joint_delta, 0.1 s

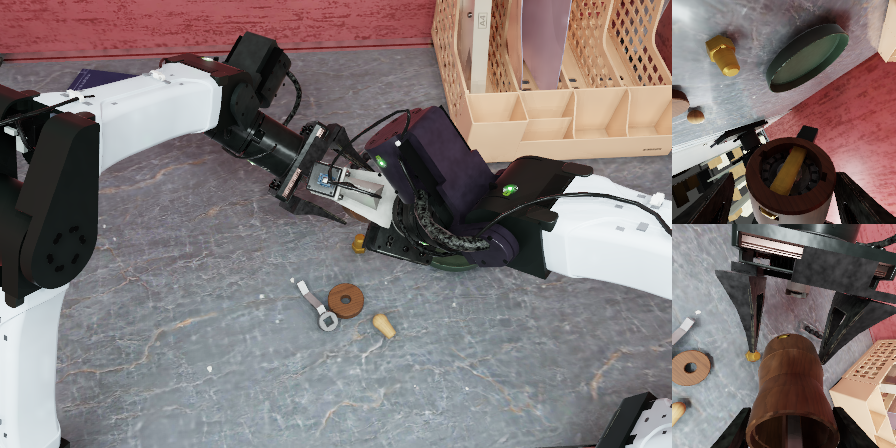R joints 47 77 54 -26 18 -34, 282 -73 165, 65 25 -72, 76 -34 56, 54. L joints -29 123 94 -44 58 -76, 330 -38 121, -27 -82 -51, 70 -53 48, 71. Camera -117 4 714, 56 -3 -83, -5 -100 0

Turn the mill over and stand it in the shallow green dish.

R379559653253369366459 L529456530387428631499
